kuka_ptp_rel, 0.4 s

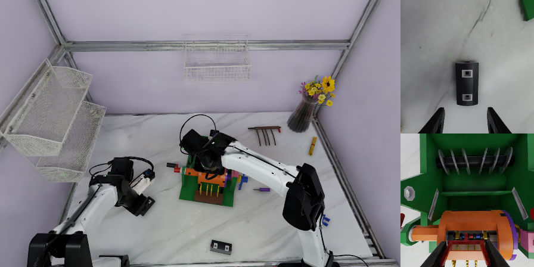R joints 51 118 108 -65 22 59, 338 9 146, 43 -6 -90, -19 -98 -3, 43. L joints -2 73 42 -47 8 33, 233 271 63, 19 -15 -97, -59 -81 1, 51. Camera -116 60 878, 64 -2 -77, -2 -100 0

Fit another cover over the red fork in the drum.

R: PTP_REL {A1 0.11, A2 0.12, A3 0.10, A4 -0.13, A5 0.29, A6 0.08}
R: GRIP(0.0)
L: PTP_REL {A1 -0.07, A2 0.10, A3 0.07, A4 0.07, A5 -0.01, A6 0.08}
L: GRIP(51.7)
